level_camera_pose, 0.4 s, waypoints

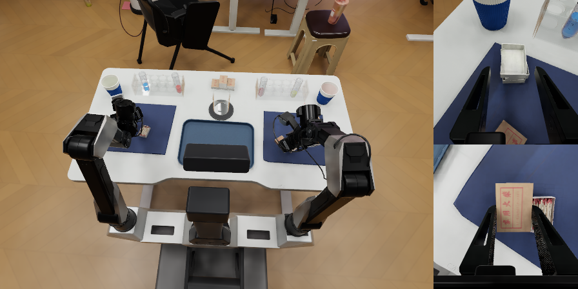R 266 843 454, -24 91 35, 84 1 54, 36. L -373 832 608, -35 39 85, 93 0 38, 46. Camera 909, 0 88 47, 100 -1 0
R567711364476591535584501554036 L407708402465539585593500538046

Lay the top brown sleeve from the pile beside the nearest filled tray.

R564710362476590535583500556034 L406708402465539585593500538047
